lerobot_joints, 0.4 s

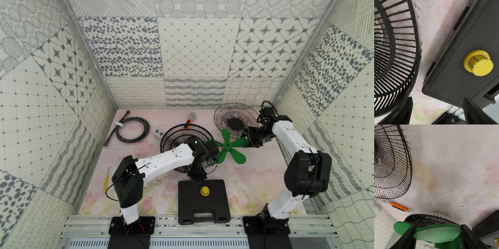R joints -2 100 84 -62 -24 83, 368 -249 142, 19 40 -90, -97 -8 -24, 55. L joints -58 103 89 -76 -2 1, 182 27 131, 0 1 -100, -86 -51 0, 66. Camera -109 61 875, 63 -1 -78, 0 -100 1
{"right_j1.pos": -2.1, "right_j2.pos": 99.6, "right_j3.pos": 83.6, "right_j4.pos": -61.8, "right_j5.pos": -24.1, "right_j6.pos": 82.7, "right_grip.pos": 59, "left_j1.pos": -58.0, "left_j2.pos": 103.2, "left_j3.pos": 88.8, "left_j4.pos": -75.8, "left_j5.pos": -1.5, "left_j6.pos": 1.3, "left_grip.pos": 72}

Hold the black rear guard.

{"right_j1.pos": -14.2, "right_j2.pos": 95.0, "right_j3.pos": 76.0, "right_j4.pos": -65.3, "right_j5.pos": -26.8, "right_j6.pos": 67.0, "right_grip.pos": 47, "left_j1.pos": -48.5, "left_j2.pos": 105.4, "left_j3.pos": 96.8, "left_j4.pos": -78.3, "left_j5.pos": -1.7, "left_j6.pos": 23.3, "left_grip.pos": 81}
